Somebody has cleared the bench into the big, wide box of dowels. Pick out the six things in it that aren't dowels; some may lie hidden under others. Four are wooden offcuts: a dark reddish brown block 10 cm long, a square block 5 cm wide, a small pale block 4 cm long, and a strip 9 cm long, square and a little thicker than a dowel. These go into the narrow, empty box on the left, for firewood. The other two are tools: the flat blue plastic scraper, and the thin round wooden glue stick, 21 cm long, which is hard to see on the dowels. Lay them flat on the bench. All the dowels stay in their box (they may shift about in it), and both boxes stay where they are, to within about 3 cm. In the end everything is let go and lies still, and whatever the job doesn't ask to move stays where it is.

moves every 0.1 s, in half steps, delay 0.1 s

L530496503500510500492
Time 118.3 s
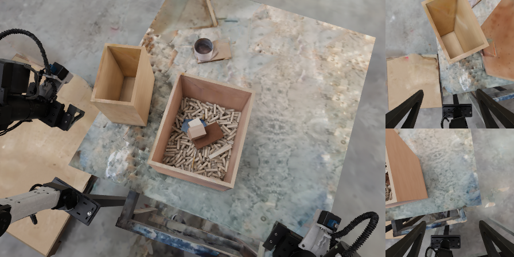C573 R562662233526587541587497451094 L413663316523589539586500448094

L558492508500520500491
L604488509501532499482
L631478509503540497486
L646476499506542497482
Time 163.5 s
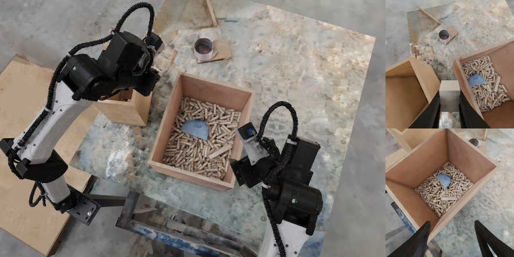C573 R530666283469579553584497554078 L470661340534581547582499443028

R397548609527430498500 L340548540488444522490
R402566600523436496500 L357580531481450523490
R406578593520440496500 L375594526477454522490
R422600581511450494500 L409614513472462515490
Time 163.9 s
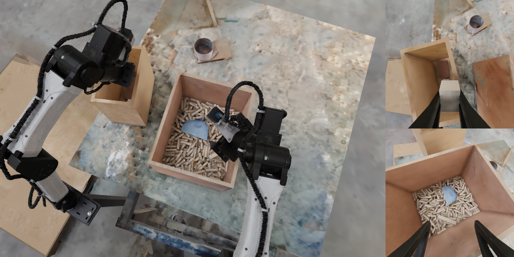C573 R516676299455576547561488578078 L448672348511588546594505467028

R433614572504458493500 L437630507468470508490
R447616554497470492500 L469634501469478501490
R458612543495476490500 L493632502472484495490
R470592529495484490500 L508618500477488490490
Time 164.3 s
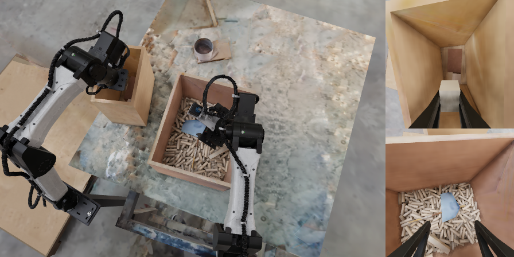C573 R506696309449578536544487589078 L436693348498595530598508481028

R478574523497488492500 L514602497480492487490
R487544517498492493500 L512594490480494487490
R491526513501494496500 L511596485480494487490
R493516507 L505596477477494490490
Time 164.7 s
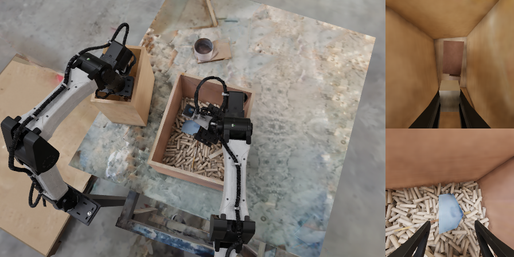C573 R504703312451580534540487591078 L438705347500597523599504483028

R493516499 L503590473477496490490
R493516499 L502570474481496491490
R491516497 L501554479486496492490
R491516497 L499538483488498495490
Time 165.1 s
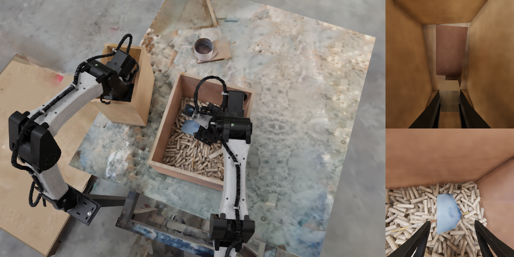C573 R504703312451580534539485591078 L439717343503599515599500485028

R493516499 L498528487490498496490
R494516497 L495524487490498496516
R499516499 L494524486489498498516
R500512497 L494524486489498498515
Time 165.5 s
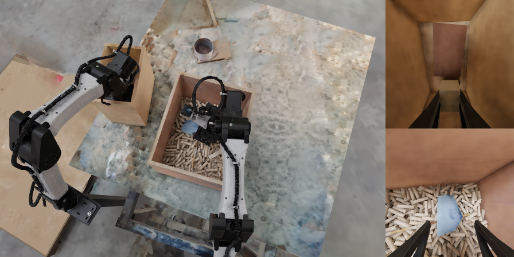C573 R503704312451581533538485591078 L439717343504599515599498485035

R501506499 L492524485490498499500
R501502499 L491522486490498499500
L495516490493498499500
L498506496
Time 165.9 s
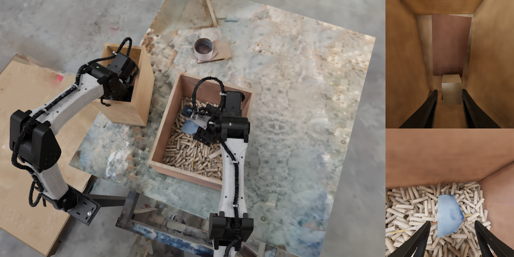C573 R503705312451581532538486592078 L438720342504599511599497486043

hold
hold
hold
hold
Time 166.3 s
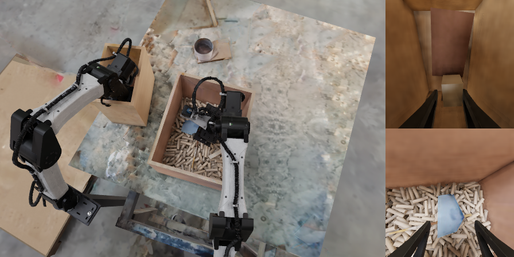C573 R503705312451581532538486592078 L438721341505599510599496486043

R493520502497500497500 L500474511507502498500
R487542505493498493500 L502450524513502498500
R482562508491498489500 L504422534521504495500
R479576511488498486500 L509396544527504492500
R483558509494498486500 L507384539529508492500
R492534512498500487500 L504374531531510490500
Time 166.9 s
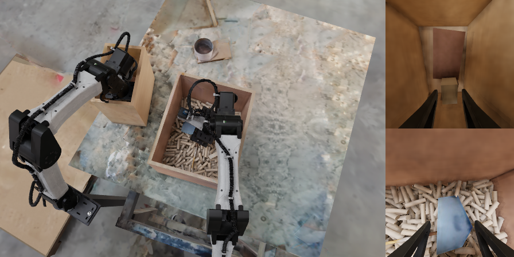C573 R500716312453584526536491593078 L440715346508598516599494486043

R499514510501502490500 L501366520531514490500
R500512511503502491500 L496358513531514490500
R500512508501502493500 L495346506532518489500
R500508508501502493500 L490338496535520489500
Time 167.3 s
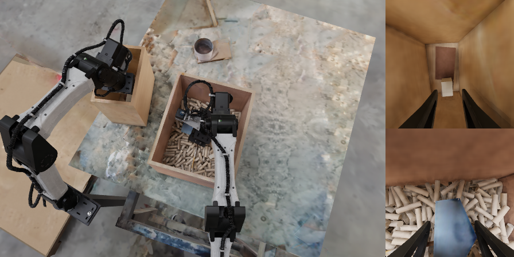C573 R500719313455586525535491593078 L441701350514595527598491482043

R499508507500502494500 L476328475535524489500
R499508507 L466322457534528490500
R500508503 L458340445530528495500
R500508500 L455364442527526498500
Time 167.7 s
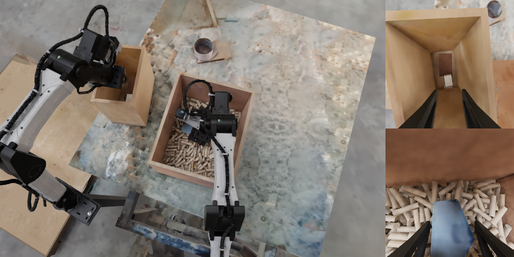C573 R499719314456586526535489593078 L439684349521591537596489474043

R500506500 L470410453518520501500
R500506497 L483444468511516502500
R501506496 L494466480507512501500
R501506496 L497470486507510501500
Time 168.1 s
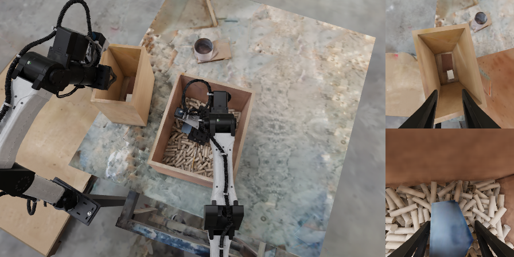C573 R499719314457587526535489593078 L434673344524588541594490467043

R500506494 L497468489508508500500
R500504494 L497468489508508500500
R500504494 L497468492507506498500
R500504497 L498468493507504498500
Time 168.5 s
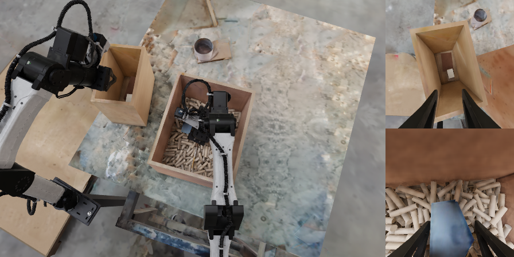C573 R499719314458587526535489593078 L434673343524588540593491465043

R500502497 L498472496507502498500
L499482499
L500496500
hold
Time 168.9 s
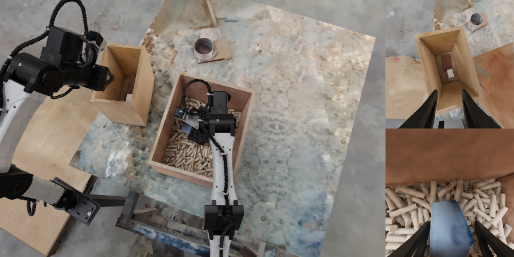C573 R499719314458587526535489593078 L434669342526587543592491463043

L500504503
L500504503
L500504503
L500504503
L500504503
L500504503
L500504503
L500504503
R500502500500500500460 L500504503
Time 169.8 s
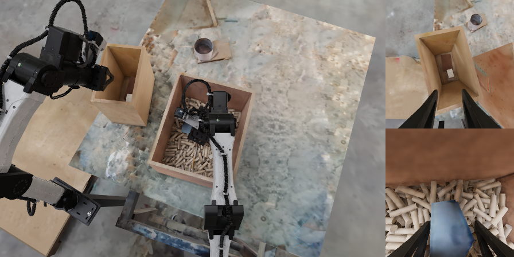C573 R499719314458587526535489593078 L434669342526587543592491463043

R500502500501500499460 L500504503
R501500501503500500460 L500504503
R501500501503500500460 L500504503
R501500501503500500460 L501504501
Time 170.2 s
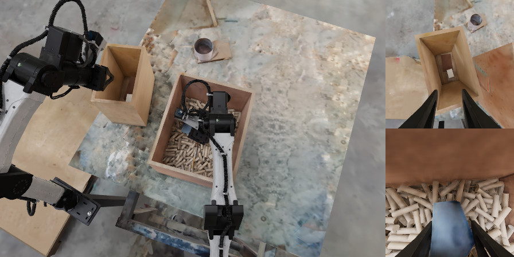C573 R499720313458587525535490593066 L434669342526587543592491463043

R504486501 L501504501
R508470500506502500490 L501504501
R514446494507504501490 L500504503
R519422488509508503490 L500504503
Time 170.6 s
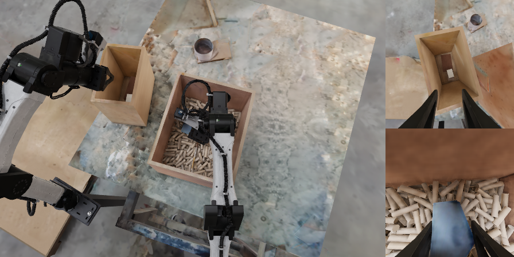C573 R499720313458587525535490593066 L434669342526587543592491463043

R523402478510510504490 L501504501
R522380474512512505490 L501504501
R521382484514510505490
R518390495517510505490
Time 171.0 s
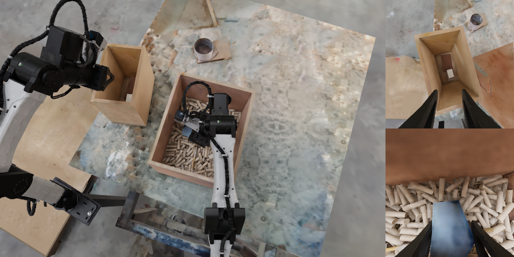C573 R500717310458588524537493593066 L434669343526587543592491463043

R513410498516508504490
R510420498514506505490
R508422500514506505490
R508422500514504505490
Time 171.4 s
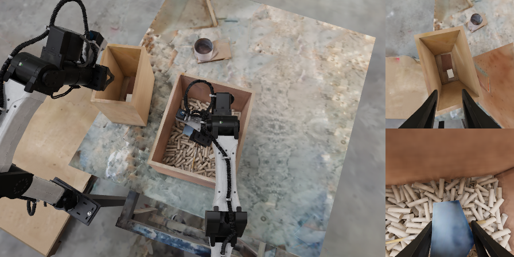C573 R501714310458587525538492592066 L434669343526587543592491463043

R507426498513504504490
R504438498513502504490
R497454500510500504490
R494476500506500503490
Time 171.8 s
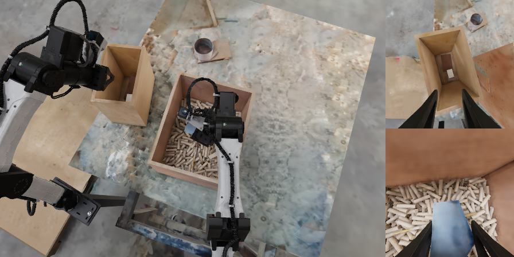C573 R503706310458586530540488591066 L434669343526587543592491463043

R493498502
R496512502
R497512503
R497510503
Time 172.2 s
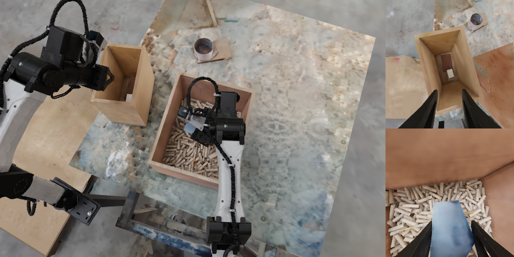C573 R502704309458585531541487590066 L434669343526587543592491463043

R497506506
R499506504
R500506506
R500506506
R502504504
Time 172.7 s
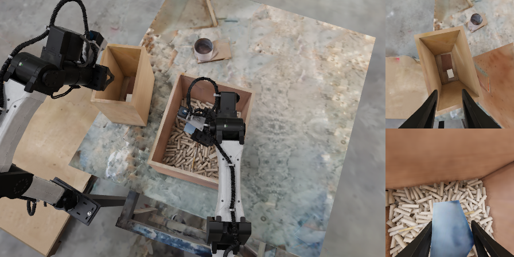C573 R502704309457585531541487590066 L434669343526587543592491463043

R500504503
R500504503
R499504501
R500504500
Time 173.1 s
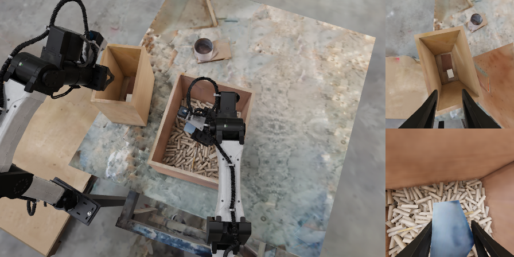C573 R502704310457585532541487590066 L434669343526587543592491463043

R508470500506502503490
R516434501513506507490
R525394488519510509490 L526498489500506497496
R540354477525516512490 L553498478500514497500
R552326464530520512490 L592494460500524497490
R558320455533522511490 L621490446500534494492
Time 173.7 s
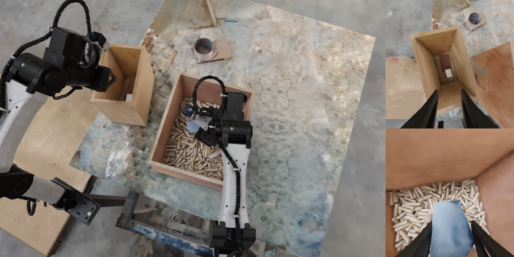C573 R507691308456581540547483586066 L440669340528587541590490458037

R572340449530526506490 L632486434501536493490
R586364451527528503490 L629488426498536493493
R608398451521534495490 L627488422500536492500
R627422448517540491490 L626490420500534492500
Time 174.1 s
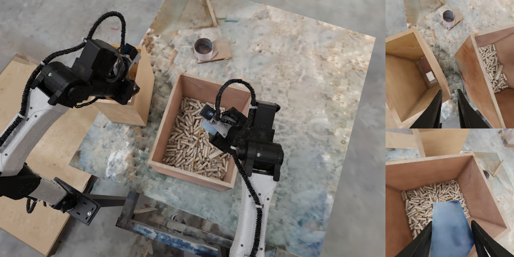C573 R518671302461574555558473577066 L460668331537586536581489442027

R638450442509544487490 L624494416500534492500
R648464441506546481490 L626494417500534489500
R649484439502546480490 L627498419501532487500
R648498438498546479490 L629500420502532486500
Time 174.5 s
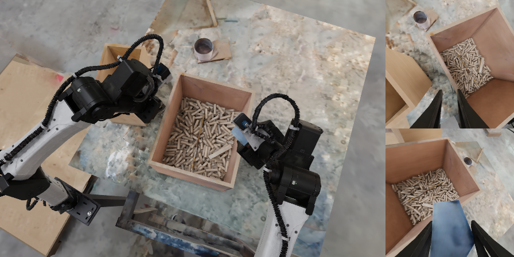C573 R540666293476573563572470562066 L480669317544585527568488428026

R642518435494544480490 L633506421502530483500
R636528435492542482490 L636510421502528483500
R629544434491538486490 L630528424502524486500
R624552437491534486490 L626544429504522490500
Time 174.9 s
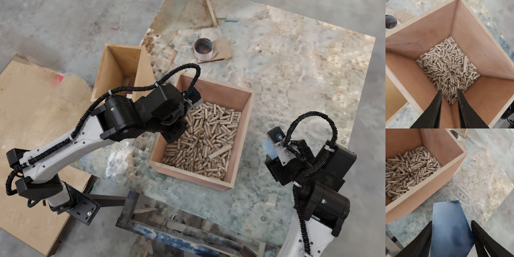C573 R561673283493579561583471547066 L499673303550584519555486418026

R605570445493526493490 L604578444503516500500
R590582453494518497490 L586602460503510508500
R561600467496510504490 L561608475503504511500
R539614479496502510490 L543610483505502513500
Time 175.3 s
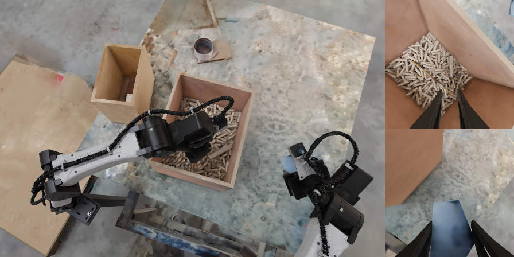C573 R577689273499584554591478536066 L514687292548587512546486412026

R519628491499496516490 L526592489505500513500
R513640498501492520490 L520576494505498510500
R508652500502492521490 L514548499506498505500
R507654498504492520490 L509528503506498503500
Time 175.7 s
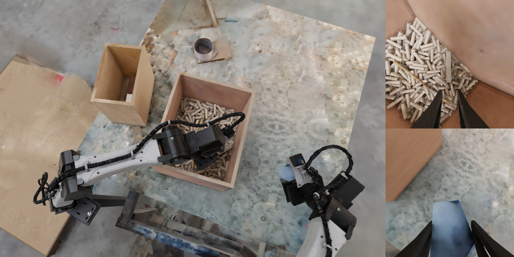C573 R579709269491585551593489535066 L517701289542590511546489412026

R507630501506492511490 L506516505
R510606507509492505490 L506512505
R513574509510494501490 L504514504
R512554508508494500490 L504514504
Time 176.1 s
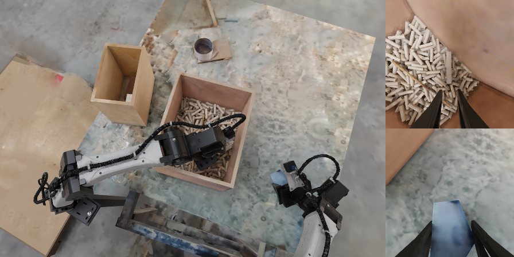C573 R579729268483584551593497536066 L518701289542590512547490412026

R509542503507496498490 L504514501
R504538498 L501512499
R500532497 L501508499
R498526496
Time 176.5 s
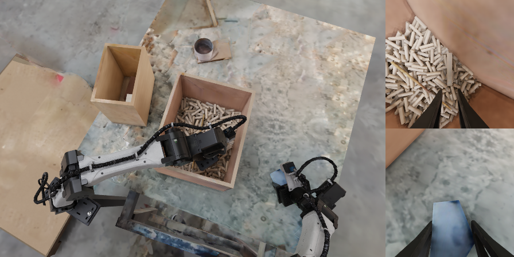C573 R581733269483582554593495536066 L518703289541590513547492412026

R497522494
R497520492
R495520490497496503516
R495520490496496504516
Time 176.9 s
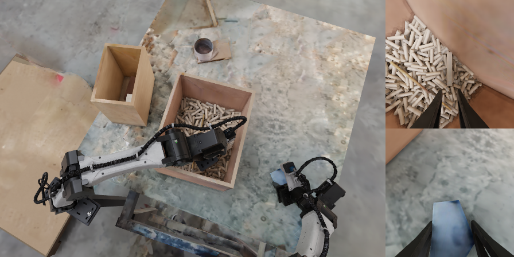C573 R581734269484582555593494537066 L518703289541590514547492412026

R494518492496496504515
R495514493
R496506496
R496500496
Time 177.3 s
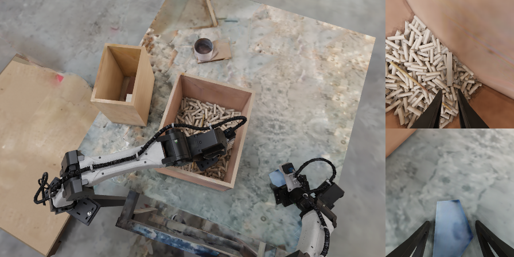C573 R581736268482582554592495538081 L518703289541590514547492412026

R497498497
hold
hold
hold
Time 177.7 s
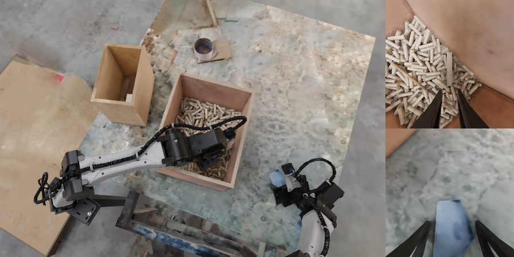C573 R581736268482582554592495539081 L518703289541590514547492412026

hold
R503496503
R503496503
R503496503
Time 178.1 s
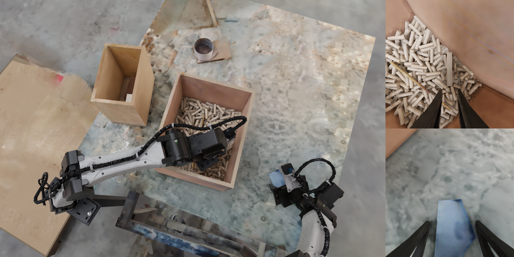C573 R580737268481583553592496539081 L518703289541590514547492412026

R504496504
R503496503
R503496503
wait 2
R501488501500502497500 L500522497500500503500
R501478501 L498546496499500507500
R501456499498506496500 L500568494499500510500
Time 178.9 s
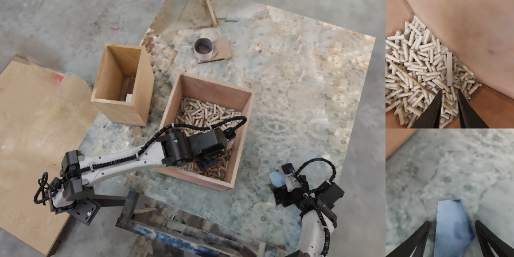C573 R580736268481582553592496539081 L518704289541590513547492412026

R501434499497510494500 L501580493499500513500
R498400493494518495500 L504568496500500508500
R498366487494524492500 L508550497503500506500
R497358483494526489500 L510532498
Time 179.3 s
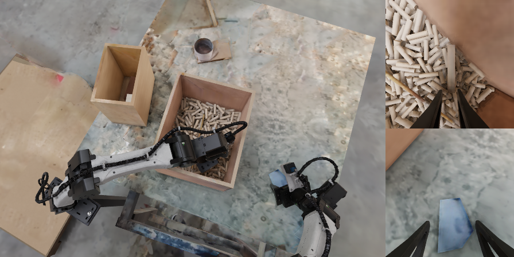C573 R581731267482584552594498534081 L518715289535593512547494412026

R489372479494524492500 L511522500
R485420481493518496500 L507516498
R488462483491512497500 L504512498
R491484489491508497500 L500510497
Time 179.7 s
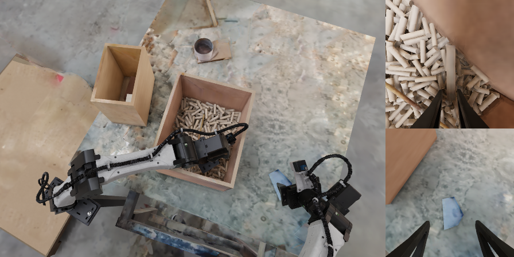C573 R581714266489584553597496526081 L519717289535593513547494412026

R494486492494506495500 L500510497
R497482497497504494500 L498510496
R499482499498502493500 L498510496
R499480499500502494500 L498510496
